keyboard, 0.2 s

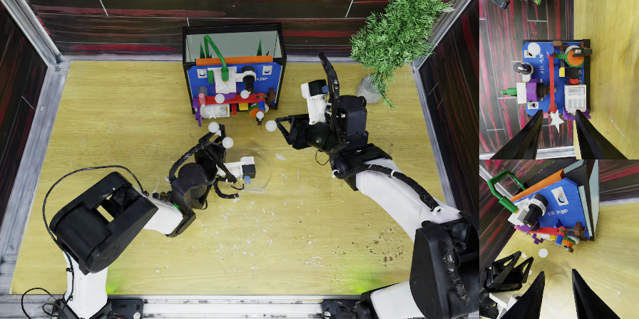R 119 692 418, -61 48 63, 79 45 41, 40. L -39 741 406, 32 8 95, -3 100 -7, 45. Camera 857, 1 91 42, 100 -1 0

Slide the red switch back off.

L> d1 x1
